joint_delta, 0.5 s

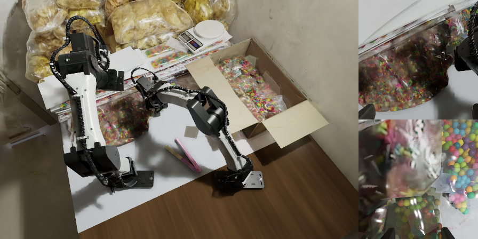R joints 50 130 101 -41 16 42, 365 134 39, 43 8 -90, 10 -99 -4, 45. L joints 12 77 98 -84 5 12, 274 276 306, 46 0 -89, 0 -100 -1, 94. Camera -198 8 896, 48 2 -88, 1 -100 -1

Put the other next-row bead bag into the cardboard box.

R500549532480516520501
